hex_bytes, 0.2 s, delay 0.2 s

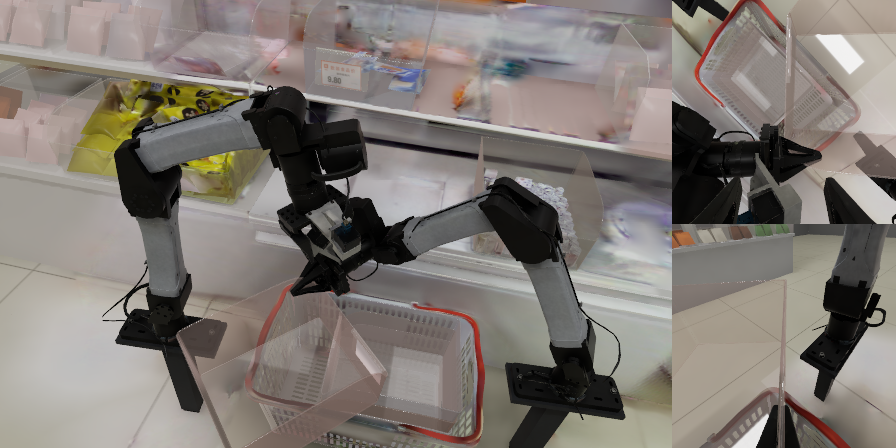R -47 688 613, -82 27 -51, -52 4 85, 3. L 5 537 576, 26 96 -5, -83 19 -53, 60. Camera 1118, 3 64 76, 100 -4 0

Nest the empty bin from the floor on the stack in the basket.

7FA7F48037F77FB805FFF8837AA94D73A7C57DD5D5
